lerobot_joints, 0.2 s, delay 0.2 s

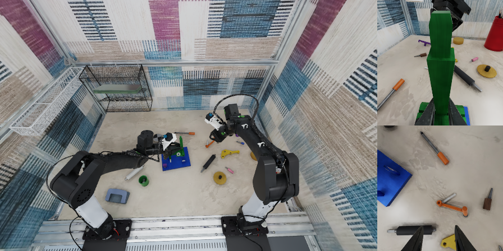R joints 5 99 80 -47 -22 -33, 399 -201 145, 33 41 -85, 70 -71 -7, 38. L joints -29 103 49 33 45 18, 341 -17 133, 24 -93 -27, -97 -24 -2, 16. Camera -45 -60 794, 62 -1 -78, -3 -100 -1
{"right_j1.pos": 5.2, "right_j2.pos": 98.6, "right_j3.pos": 80.4, "right_j4.pos": -47.4, "right_j5.pos": -22.1, "right_j6.pos": -33.3, "right_grip.pos": 42, "left_j1.pos": -28.5, "left_j2.pos": 103.0, "left_j3.pos": 48.8, "left_j4.pos": 32.7, "left_j5.pos": 44.6, "left_j6.pos": 17.8, "left_grip.pos": 18}

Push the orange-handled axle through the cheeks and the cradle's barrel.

{"right_j1.pos": 3.9, "right_j2.pos": 117.1, "right_j3.pos": 95.2, "right_j4.pos": -48.8, "right_j5.pos": -34.9, "right_j6.pos": -55.1, "right_grip.pos": 42, "left_j1.pos": -28.5, "left_j2.pos": 103.0, "left_j3.pos": 48.6, "left_j4.pos": 32.7, "left_j5.pos": 44.6, "left_j6.pos": 17.8, "left_grip.pos": 0}
